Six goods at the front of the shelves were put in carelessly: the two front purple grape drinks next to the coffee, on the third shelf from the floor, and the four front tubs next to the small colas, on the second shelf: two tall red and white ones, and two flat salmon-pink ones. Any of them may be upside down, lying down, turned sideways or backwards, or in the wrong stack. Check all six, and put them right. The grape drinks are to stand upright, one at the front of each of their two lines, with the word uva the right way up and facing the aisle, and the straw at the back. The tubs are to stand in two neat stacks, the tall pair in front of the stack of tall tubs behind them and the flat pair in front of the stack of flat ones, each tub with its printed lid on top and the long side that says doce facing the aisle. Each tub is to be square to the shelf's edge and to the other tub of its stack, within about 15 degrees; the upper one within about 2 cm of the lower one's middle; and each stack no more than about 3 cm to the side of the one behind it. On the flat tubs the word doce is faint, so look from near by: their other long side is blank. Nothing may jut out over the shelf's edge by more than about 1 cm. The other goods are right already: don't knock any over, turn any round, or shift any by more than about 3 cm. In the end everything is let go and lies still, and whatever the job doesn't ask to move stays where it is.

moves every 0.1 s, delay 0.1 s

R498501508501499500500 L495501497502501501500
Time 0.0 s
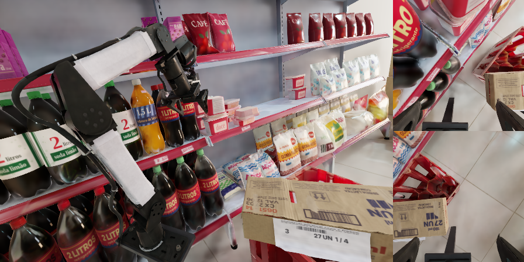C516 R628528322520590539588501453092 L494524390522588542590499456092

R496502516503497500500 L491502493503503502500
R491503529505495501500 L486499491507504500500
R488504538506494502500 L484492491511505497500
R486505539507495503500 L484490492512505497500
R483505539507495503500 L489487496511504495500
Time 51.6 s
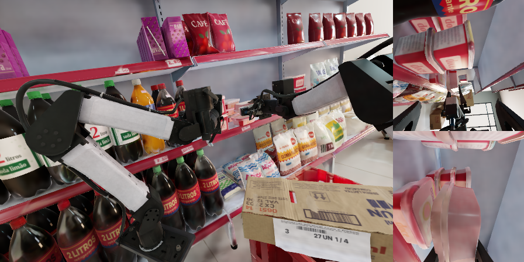C516 R558541436462509592499400510035 L512529398534499594516402493091

R511462467502499502490 L500509492507517511500
R503444467502496505490 L504507491508516510500
R495442466499494507490 L504506491509516509500
R490453465495493508490 L502508491509515509500
R487460463491492509490 L504506490510515510500
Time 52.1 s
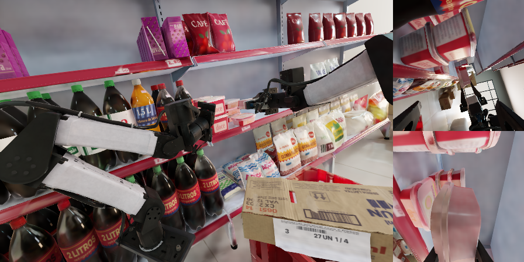C516 R560527427459509591504401512035 L510533395550496587523404482091

R484466461488490510490 L506506488511516511500
R485470465490491510490 L506505490511514509500
R483468462490490511490 L507504488513515510500
R481468456487489511490 L508506487515516512500
R483470465492490509490 L506504489512512510500
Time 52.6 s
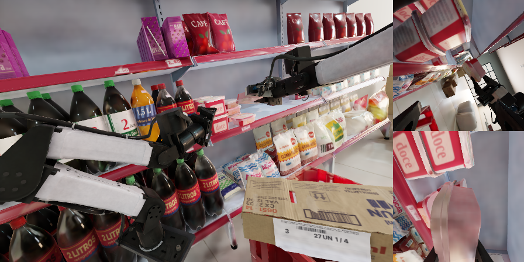C516 R557524414452525584514407535035 L510536392564492576529411466091

R482468465493490509490 L508503488513513510500
R482473461489489509490 L508502487515514510500
R481479457485487509490 L508503487518515512500
R480476457487486510490 L509503485519516513500
R481478458487486511490 L510503484520516513500
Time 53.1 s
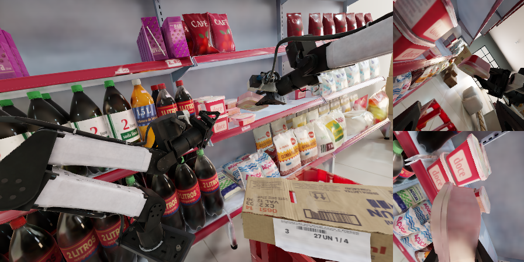C516 R553525402442539572518421558035 L512536388577487563532422446091

R482483459486486511490 L511504484521516513500
R484488462485486511490 L511504484522515513500
R485492464485485511490 L510506486522515514500
R487495467485485512490 L509506487522514513500
R489499470484486513490 L508505487523514512500
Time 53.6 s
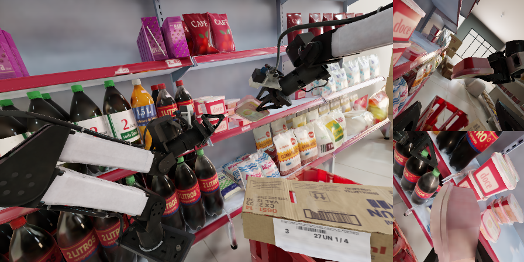C516 R548528388430550552517441579035 L514536383588484545529444423091

R491505475483486514490 L508505488523514512500
R492512479481486515490 L507505489523514512500
R493517483481487516490 L506503490524514510500
R494519485481487517490 L505500492525514509500
R494512488485489516490 L504498494526514508500
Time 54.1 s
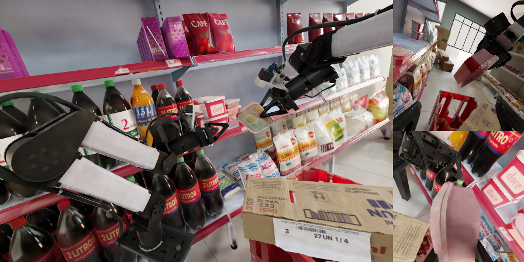C516 R547536379420552531515467593035 L516540381596488526521469408091

R493504491490490515490 L504496496527514507500
R493496494496492513490 L503494498528514506500
R493492495498494511490 L502496499528514505500
R494492495499495510490 L501498501528514505500
R495493496498495509490 L500501503527514505500
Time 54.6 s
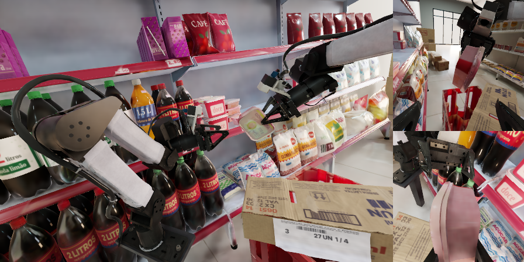C516 R546538378416548524513475596035 L517542380599491507507498400091

R496494496498495508490 L504500502524514503500
R496494496498496508490 L507499500520513501500
R496495497499496507490 L509498501515511501500
R496496497499497506490 L506497502510507500500
R497498498499498504490 L506495503508505499500
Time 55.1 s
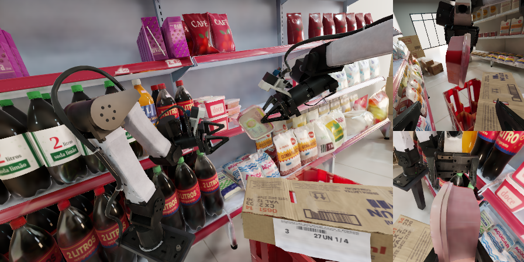C516 R546537377413544521511476596035 L519544381599494491492518402091

R498499498 L508495502505505499500
L510494503504505499500
L511493503504505499500
L508494503503503499500
L505494504503501499500
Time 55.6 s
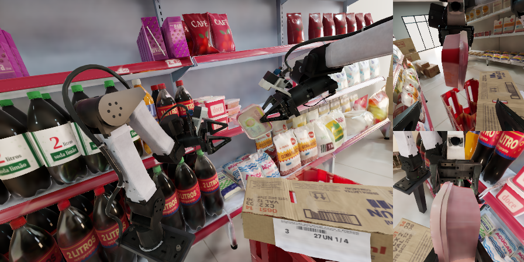C516 R545536377412542520511477597035 L521544380599494485486520403091

L503495504503500499500
L503495505503500499500
L503495505
L503495505
L502496504
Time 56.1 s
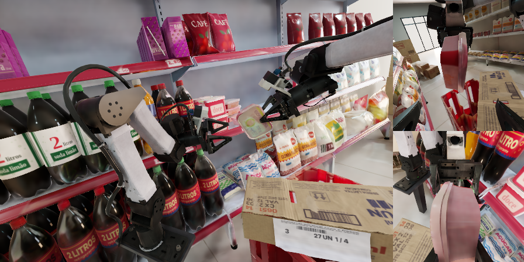C516 R545536377412542520511477597035 L522543380599494484486523404091

L501498503
L501499502
hold
hold
hold
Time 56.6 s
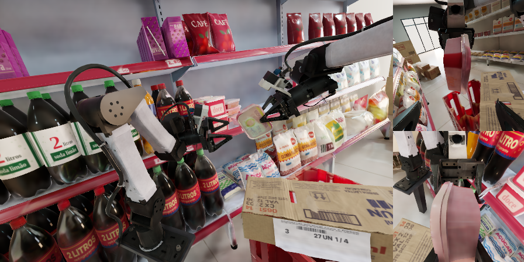C516 R545536377412542520511477597035 L522542381599494484486523404091

hold
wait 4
L501500500
L503499500500498499500
L508498501500495498500
L511496503500493497500
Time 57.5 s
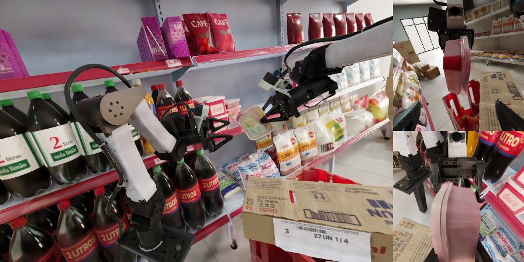C516 R545537377412543520511478597035 L523542380599494484486523404091

L514496503500493497500
L516496503500494497500
L518496503500497498500
L518496504500499499500
L515496504
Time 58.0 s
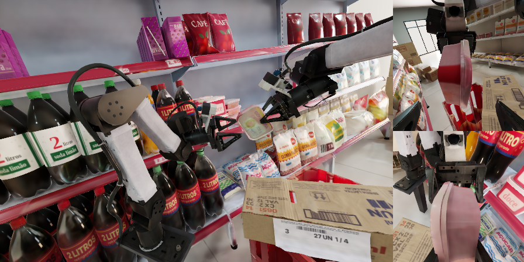C516 R545537377412543520511478597035 L530541379599492485488523403091

L512497503500500499500
L510498502
L509498502500500499500
L508497501501500499500
L507497502
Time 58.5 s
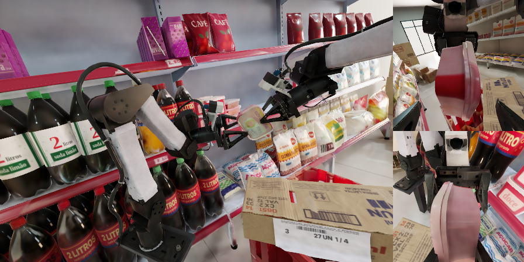C516 R545537377412543520511478597035 L535541379598492483485523404091

L507497501500500499500
L507498501
L505499502
L502499502
L501499503
